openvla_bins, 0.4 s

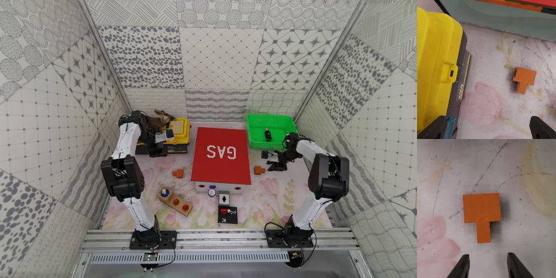R 344 154 947, -43 51 74, 12 -78 61, 40. L -229 45 868, 47 40 79, 20 82 -54, 84. Camera 886, 2 -63 -77

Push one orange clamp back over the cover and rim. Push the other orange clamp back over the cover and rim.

129 128 127 129 129 129 111 134 160 143 119 135 145 238
